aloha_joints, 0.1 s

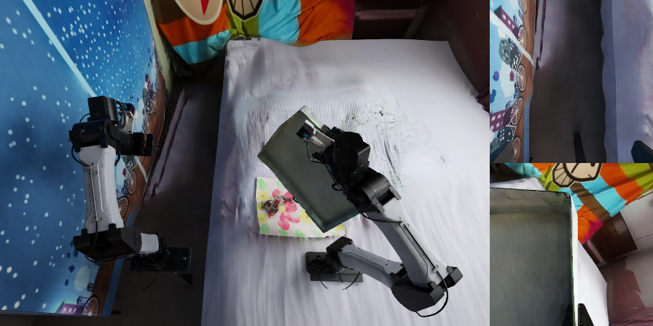R joints 34 53 72 -35 30 -49, 286 -216 398, 97 6 -25, 24 -52 82, 5. L joints 13 76 98 -83 7 11, 275 351 311, 49 -1 -87, -1 -100 0, 95. Camera -196 5 981, 53 1 -85, 2 -100 0
[0.225, 1.328, 1.706, -1.453, 0.120, 0.200, 1.00, 0.598, 0.931, 1.258, -0.615, 0.523, -0.862, 0.06]

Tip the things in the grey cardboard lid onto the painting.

[0.225, 1.328, 1.706, -1.453, 0.120, 0.200, 1.00, 0.591, 0.949, 1.289, -0.627, 0.553, -0.838, 0.00]
